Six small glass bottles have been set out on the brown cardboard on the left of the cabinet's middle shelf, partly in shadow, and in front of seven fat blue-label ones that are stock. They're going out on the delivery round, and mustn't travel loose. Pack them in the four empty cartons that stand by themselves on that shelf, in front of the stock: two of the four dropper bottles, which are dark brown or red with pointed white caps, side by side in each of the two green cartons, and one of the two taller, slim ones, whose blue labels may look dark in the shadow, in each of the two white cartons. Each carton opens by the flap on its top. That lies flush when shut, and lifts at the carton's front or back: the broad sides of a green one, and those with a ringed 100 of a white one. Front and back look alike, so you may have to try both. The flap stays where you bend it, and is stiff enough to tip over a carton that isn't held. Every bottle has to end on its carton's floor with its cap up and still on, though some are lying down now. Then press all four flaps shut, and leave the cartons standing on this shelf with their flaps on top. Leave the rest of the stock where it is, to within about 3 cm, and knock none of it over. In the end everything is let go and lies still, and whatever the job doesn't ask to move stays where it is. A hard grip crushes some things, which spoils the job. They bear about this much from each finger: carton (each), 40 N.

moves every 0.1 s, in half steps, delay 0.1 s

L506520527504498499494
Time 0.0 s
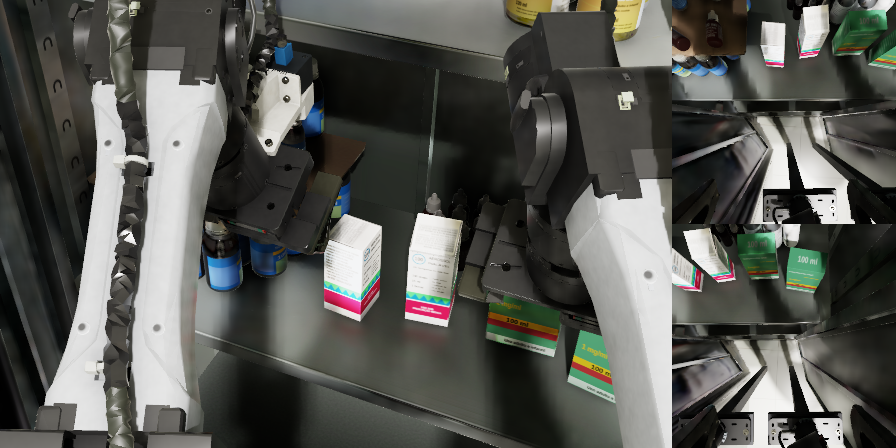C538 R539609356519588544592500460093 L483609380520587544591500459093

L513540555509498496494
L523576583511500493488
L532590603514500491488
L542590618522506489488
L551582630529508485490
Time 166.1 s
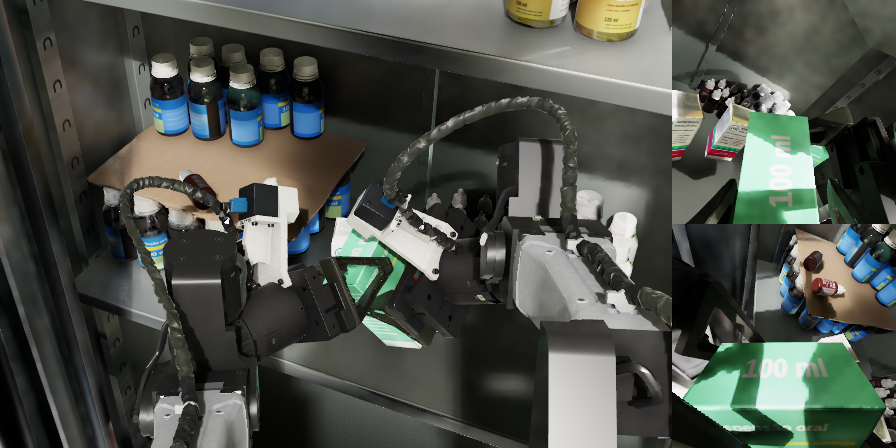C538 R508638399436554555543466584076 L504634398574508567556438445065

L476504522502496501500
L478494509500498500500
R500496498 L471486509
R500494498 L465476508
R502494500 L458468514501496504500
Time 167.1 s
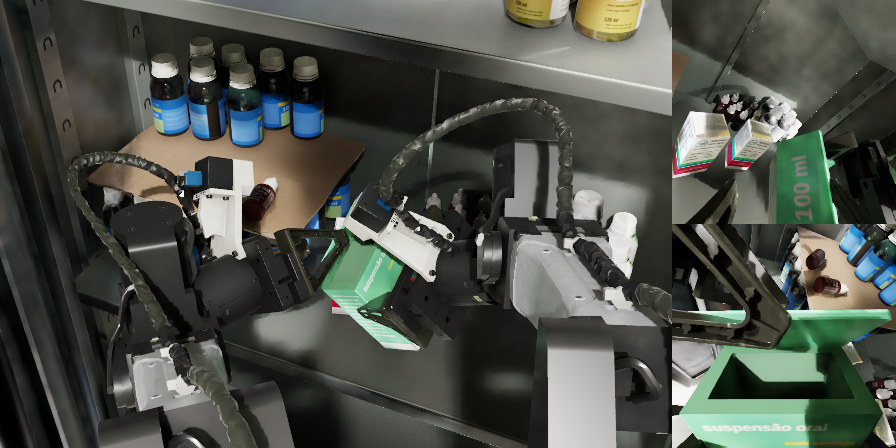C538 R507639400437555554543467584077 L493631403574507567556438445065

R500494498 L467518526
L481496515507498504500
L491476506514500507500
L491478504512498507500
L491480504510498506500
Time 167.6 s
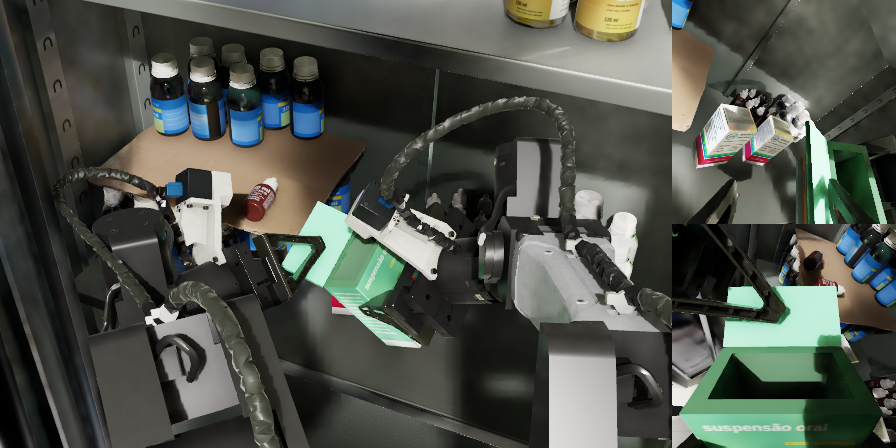C538 R508638399437555555543466584076 L489637407572510568556434450065

L491480504510498506500
L493480504507500504500
L497486503
L500494500
R500504498
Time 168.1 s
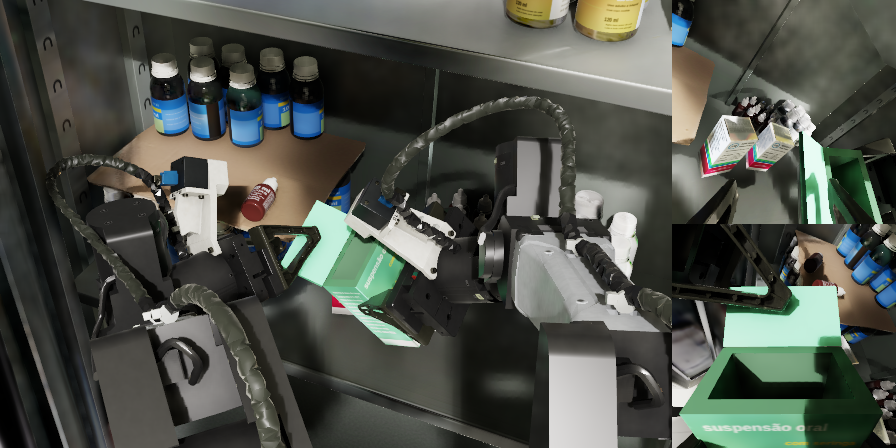C538 R507638399436554555543466584076 L487634408572508569558439447065

R500504498 L501504498
R500504498
R500504498
R500504500
hold
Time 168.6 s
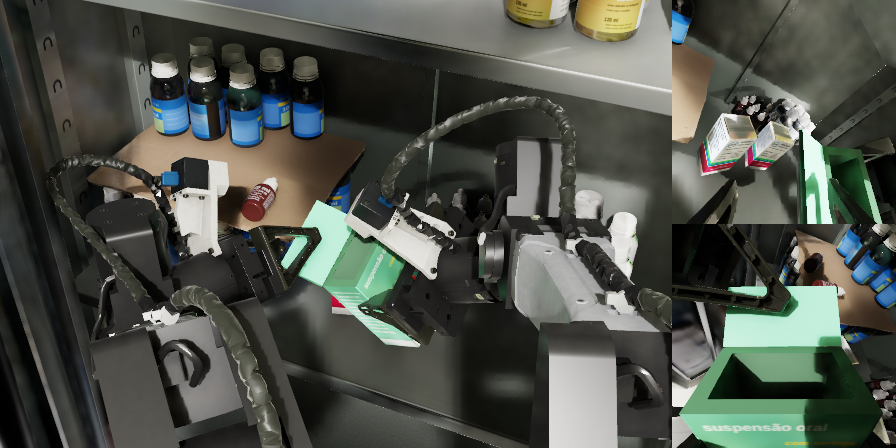C538 R507638399436554555543466584077 L487634408572509569558438447065

hold
L486492485496500499494
L472484467494500499494
L456466496498488511488
L454458531503478522488
L462476558500474537491
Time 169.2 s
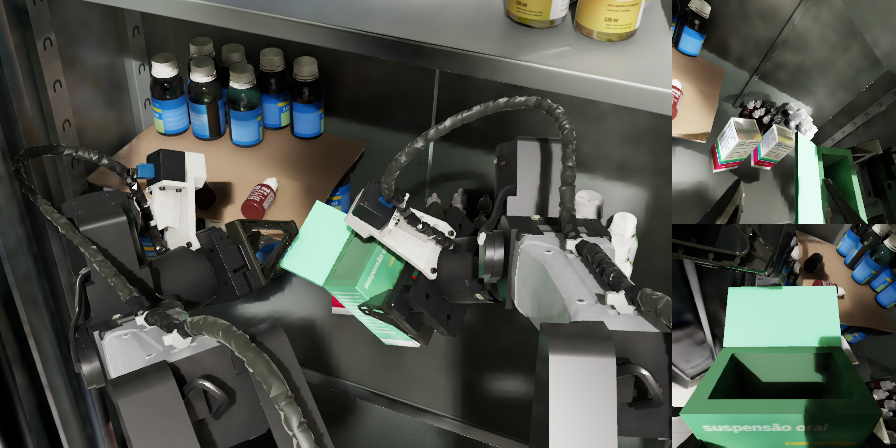C538 R507638399436554555543466584077 L482629407568510572562441449053

L461496573498468546500
L465526580493468559500
L466546582491466568500
L468560583489466576500
L468566585488466583500
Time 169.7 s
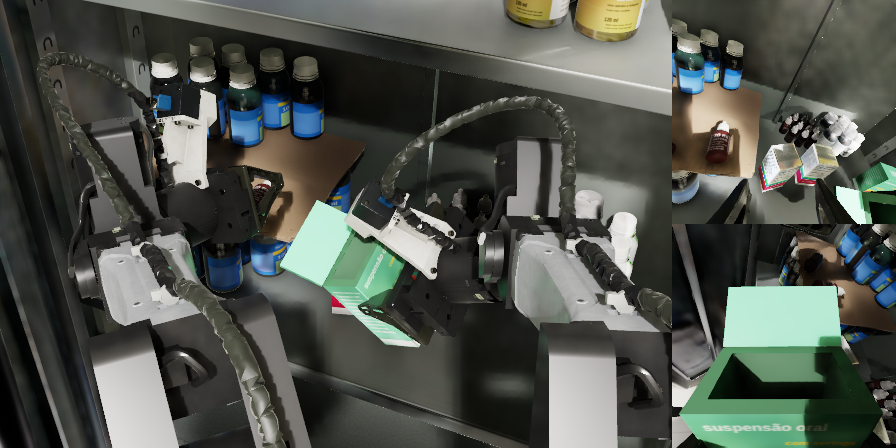C538 R507638399436554555543466584076 L478625420552526581584466458048

L468570583487466585500
L466570582485466586500
L465570578481466585500
L462566575476466584500
L463560570467466579500
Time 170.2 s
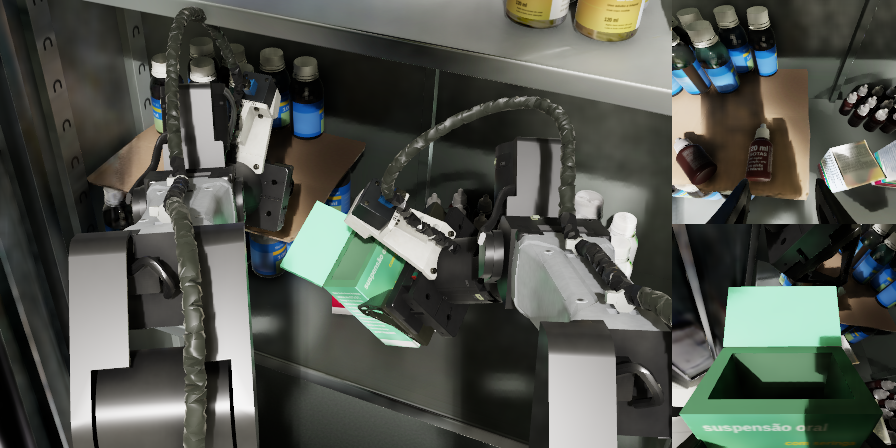C538 R507638399436554555543466584076 L478636436522552583595508470048

L464554566460466575500
L476536563465472560500
L488526556471480544500
L488524527480484529500
L485522508486488518500
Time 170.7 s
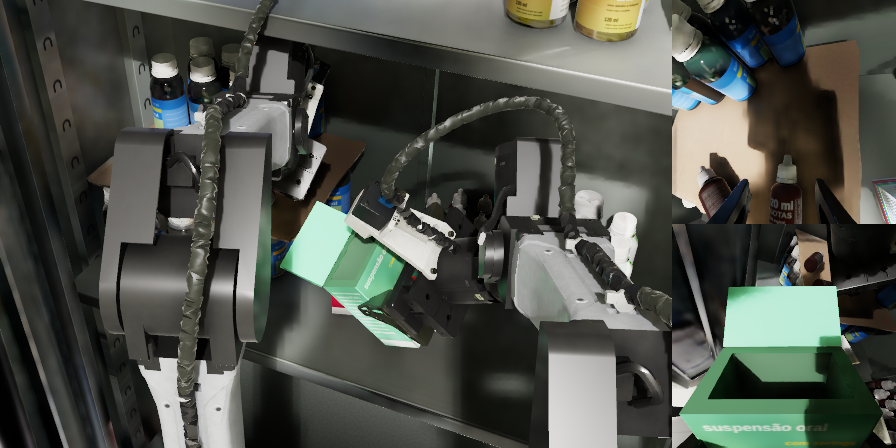C538 R507638399436554555543466584076 L478641451492567573590537476048

L486524493490492510500
L491518496494494508500
L494514501496494507500
L496514501497494505500
L499514502497496505500
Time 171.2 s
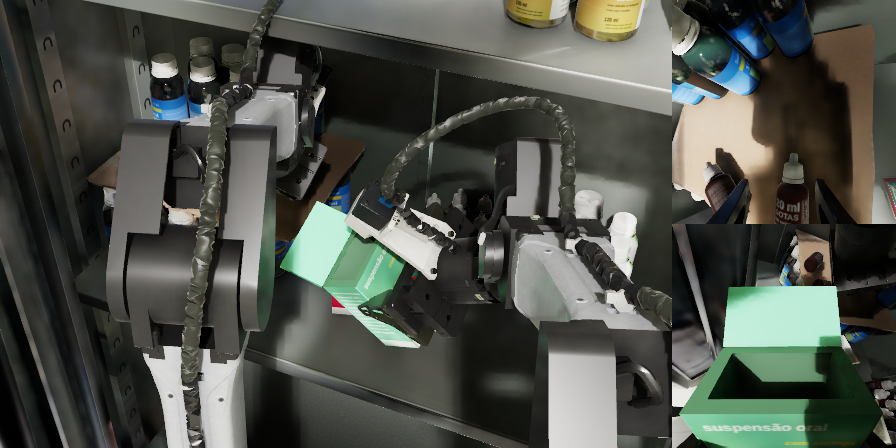C538 R507638399436554555543466584076 L476642451487570570588540477048

L500510502
L500504502
hold
hold
hold
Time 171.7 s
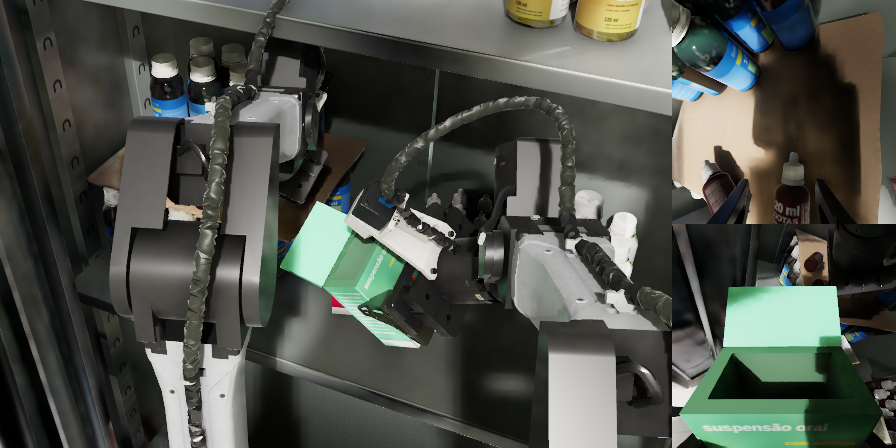C538 R507638399436554555543466584076 L476644451484570569588542477048

hold
L501524494485502495494
L500548484469504491494
L496554491467502491500
L490552494471500490500
L488534493480498492500
L490518492488498494500
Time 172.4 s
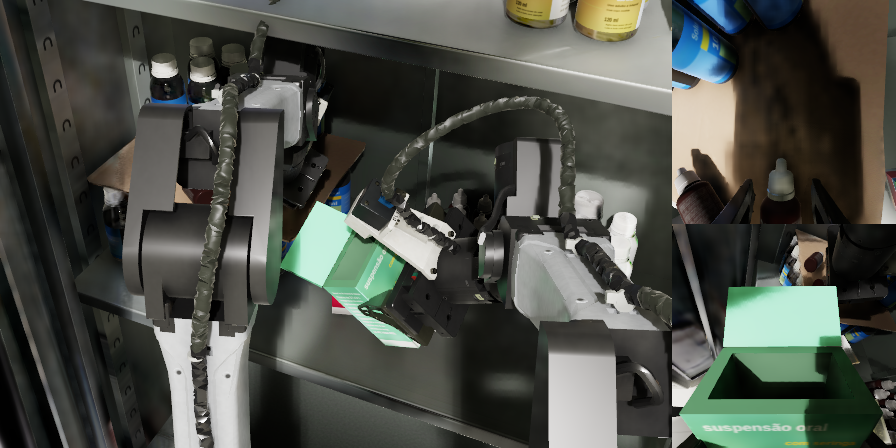C538 R507638399436554555543466584076 L476649452486579560588538471042

L493512489492500494500
L496512491495500495500
L496512491495500495500
L496512491495500495500
L496512491495500495500
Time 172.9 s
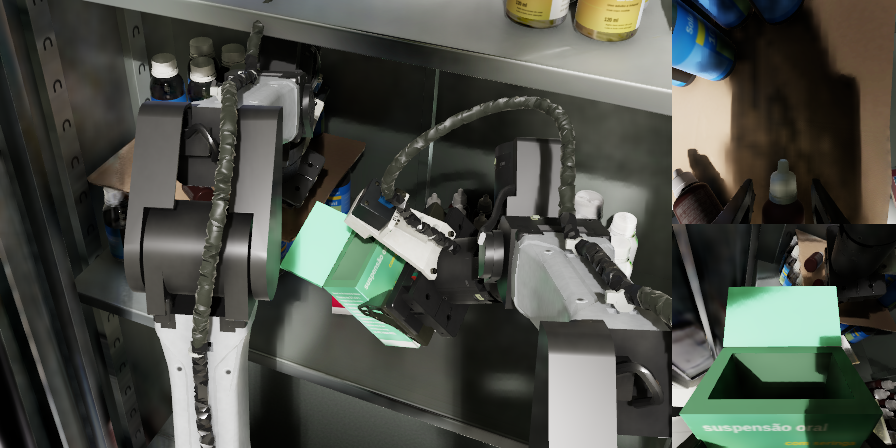C538 R507638399436554555543466584076 L476650452487580559589536471042

L496510491
L496510491
L496510491
L496508491
L496508491
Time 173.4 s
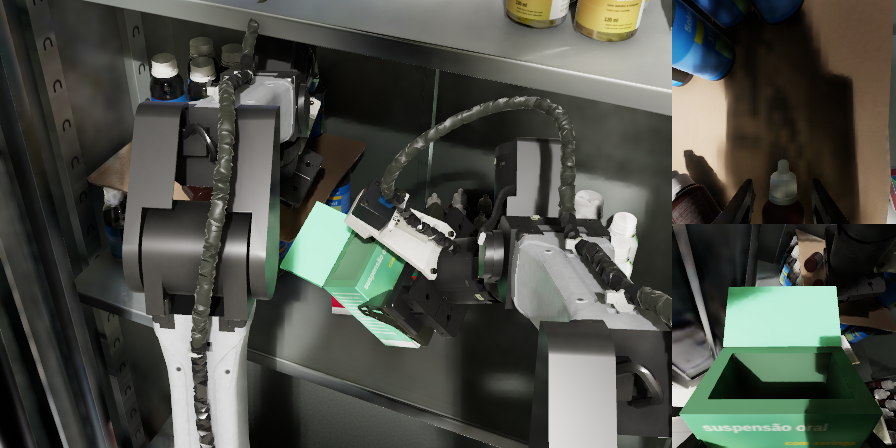C538 R507638399436554555543466584077 L476650452489580559589534470042

L496508491
L496508491
L498508492
L498508492
L498508492
L499506494
L499506494
L499506494
L499506494
L499506494
L499506494
L499506494
L499506494
L499506496
L499506496
L499506496
L496506493497500503494
L494508491499500502494
L494508491499500502488
L494506493499500502488
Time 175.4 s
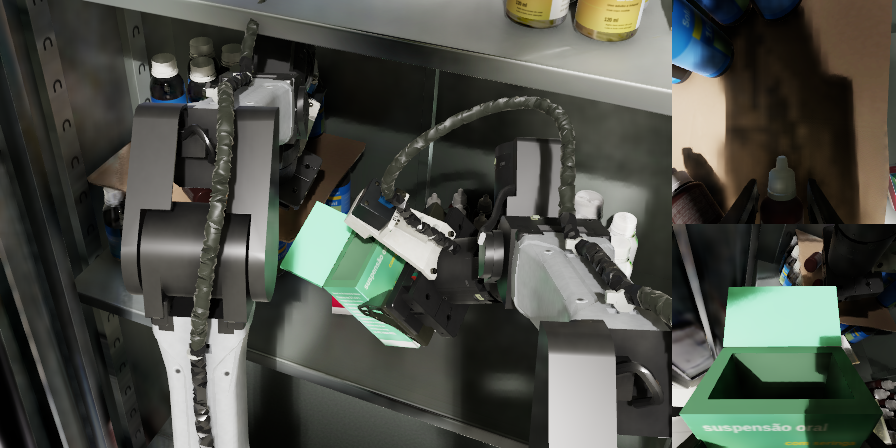C538 R507638399436554555543466584077 L475650451489580558589533470035

L495506497498498500488
L494504501499498502488
L496504501499500502494
L496504501499500502494
L496504501499500502494
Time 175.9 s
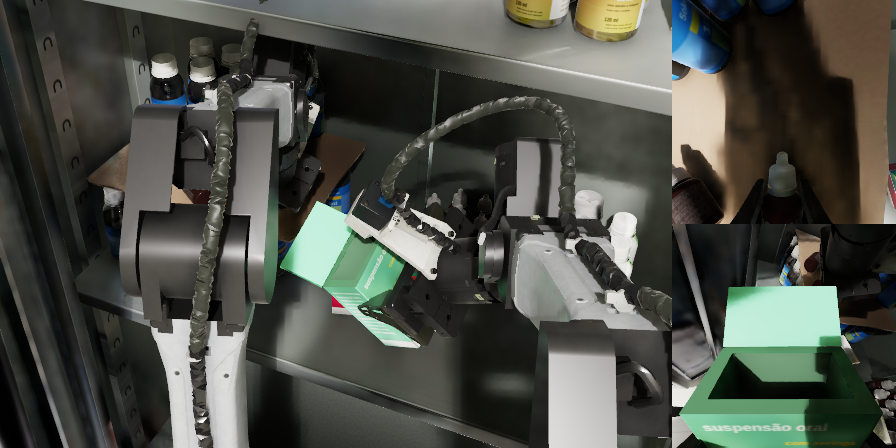C538 R507638399436554555543466584077 L475651450489581558589533470027

L496504501498498500504
L496504501
L496504501
L496504501
L496504501
L496504501
L498504500
L499502502
hold
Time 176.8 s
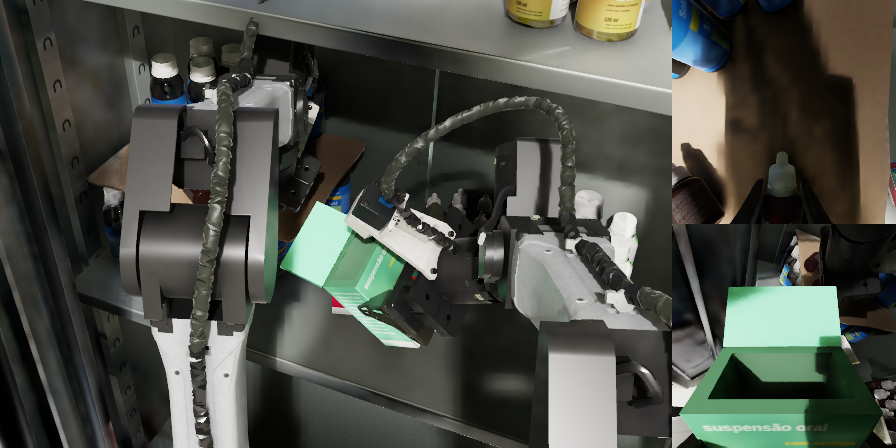C538 R507638399436554555543466584077 L475651450489581558589533470027

hold
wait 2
L503482505513502503500
L508464508524504507500
L523456509525522509500
L537450508519540510500
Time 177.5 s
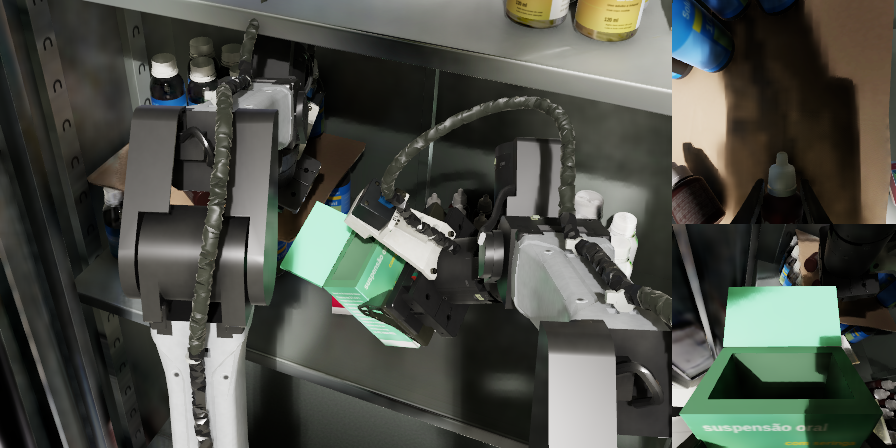C538 R507638399436554555543466584077 L475651450488580559589535471027

L548446512516550509500
L554444512517556504500
L555440514518558498500
L558438513521562495500
L558438513521562493500
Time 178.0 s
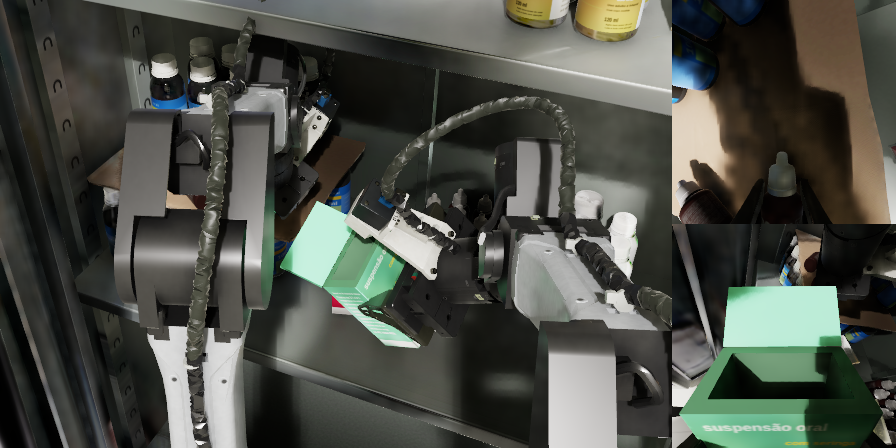C538 R507638399436554555543466584077 L475651449494580560578542453026

L558436511523564493500
L558438509524564490500
L556438510524566490500
L555438508524566490500
L553438508525564492500
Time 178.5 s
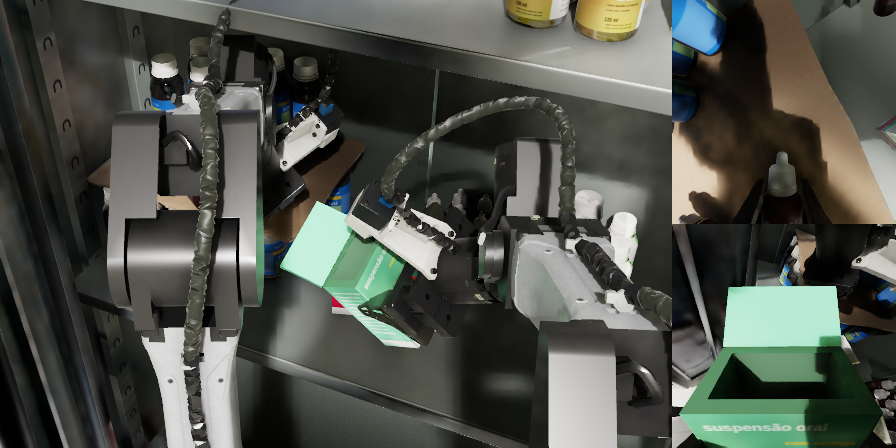C538 R507638399436554555543466584077 L477651449512580559562541433026

L551440509527564492500
L548442512527564492500
L544444514529562493500
L542446515529562493500
L540446513530562495500
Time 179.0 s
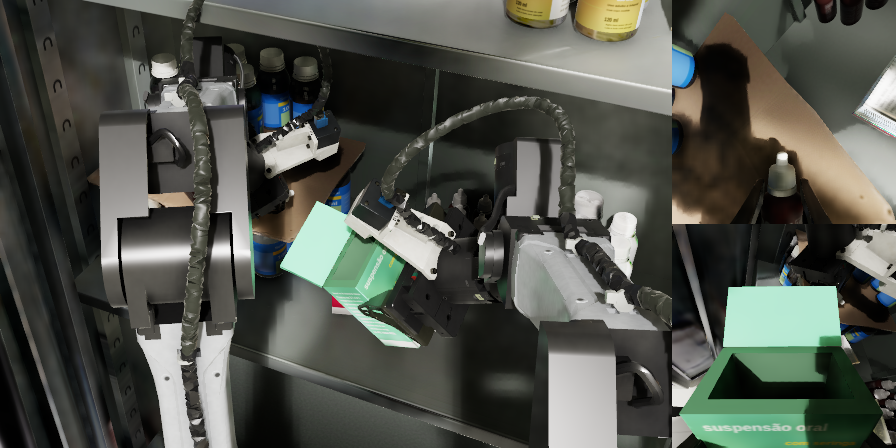C538 R507638399436554555543466584077 L478651447530579553540540418026

L538448512528562496500
L535452508530560497500
L532456505531560499500
L527460500533558503500
L524468497532558505500
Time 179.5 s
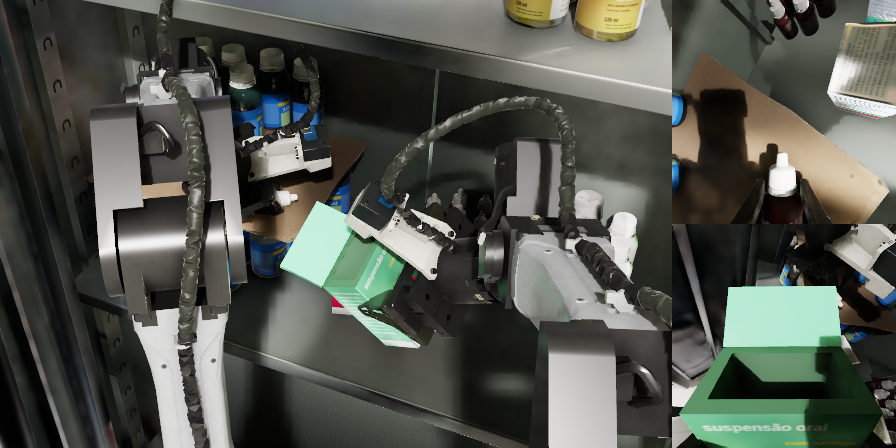C538 R507638399436554555543466584077 L479650446545577546515544412026

L520476497530554505500
L516486500528550506500
L516494509521534503500
L514502515516518500500
L514502517512510499500
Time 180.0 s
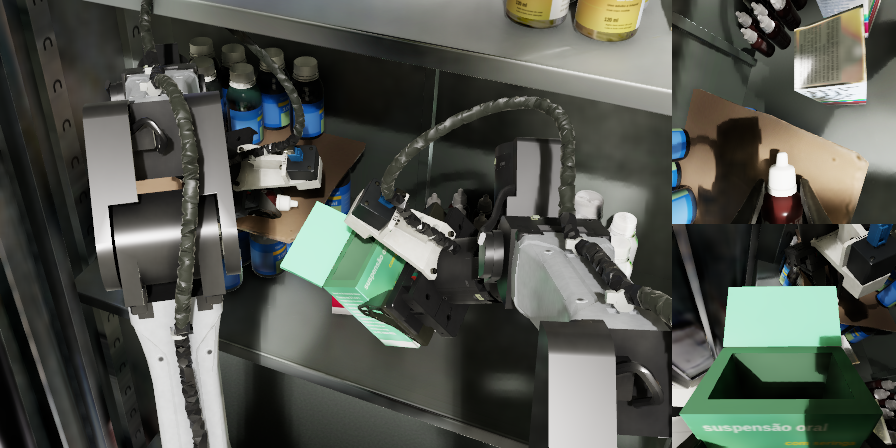C538 R507638399436554555543466584077 L479650444554574540492552415026

L514502517510506500500
L514502517511506502500
L514502517511506502500
L514502517511506502500
L514502517511506502500
L514502517511506502500
L514502517511506502500
L514502517511506502500
L514502517511506502500
L514502517511506502500
L514502517511506502500
L514502517511506502500
L514502517511506502517
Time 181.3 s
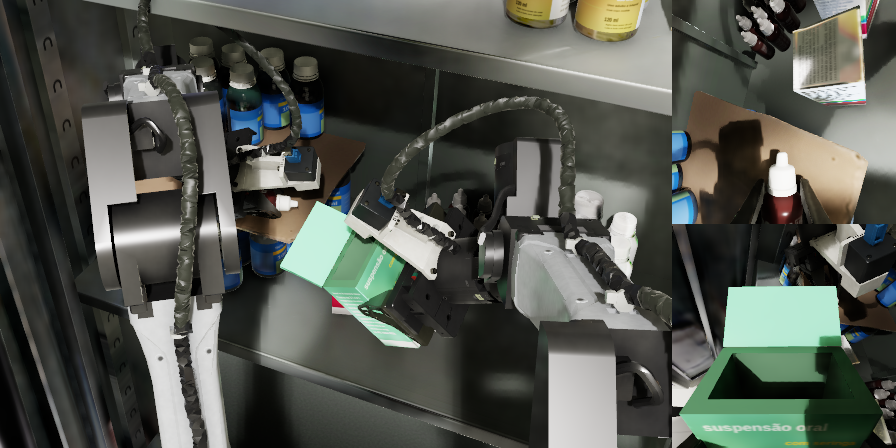C538 R507638399436554555543466584077 L479650444555573540491553416027

L514502517511506502517
L514504515509506502512
L513510505
L513510505
L513510505
L512510506
L513510505
L510500500501502506500
L505490495502498510500
L502490500503488522500
L499490504506478534500
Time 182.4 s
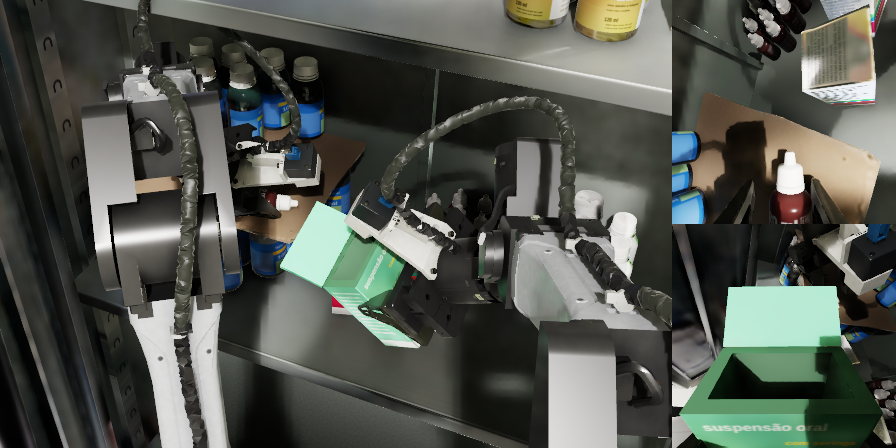C538 R507638399436554555543466584077 L479649445555572542491556417042

L499490504508472541500
L497488505510470543500
L499488506509468541500
L499488506511468539500
L501486504511468539500
